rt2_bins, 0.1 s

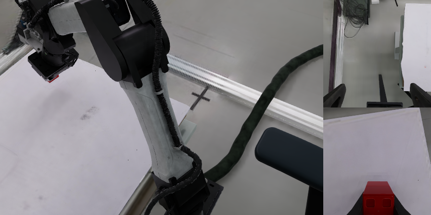R 462 -463 55, 44 -7 -90, -17 -99 0, 31. L 275 358 294, 44 1 -90, 3 -100 1, 94. Camera -112 -3 711, 32 -57 -75, -87 -49 1

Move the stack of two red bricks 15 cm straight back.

0 127 128 127 128 129 127 187 128 128 128 128 128 128 0
